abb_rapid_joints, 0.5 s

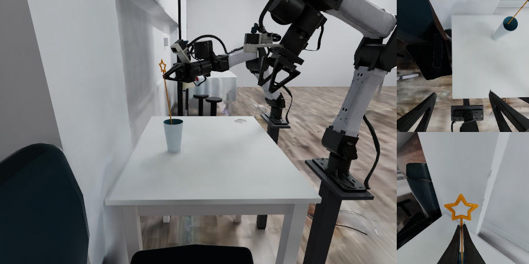R joints 35 132 119 4 -2 0, 560 101 299, 79 60 -13, 61 -79 0, 3. L joints 12 77 98 -85 7 11, 272 338 310, 46 -3 -89, -2 -100 2, 92. Camera 469 958 408, -3 -94 -35, -100 2 1
T_ROB_R: MoveAbsJ [34.7,131.5,119.5,4.5,-2.3,-0.4], vmax, fine, tool0;
T_ROB_R: g_MoveTo 3.4;
T_ROB_L: MoveAbsJ [12.0,76.7,97.7,-84.7,7.5,11.3], vmax, fine, tool0;
T_ROB_L: g_MoveTo 91.8;

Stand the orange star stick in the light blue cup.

T_ROB_R: MoveAbsJ [34.5,132.8,103.1,20.2,-2.7,-0.6], vmax, fine, tool0;
T_ROB_R: g_MoveTo 0.0;
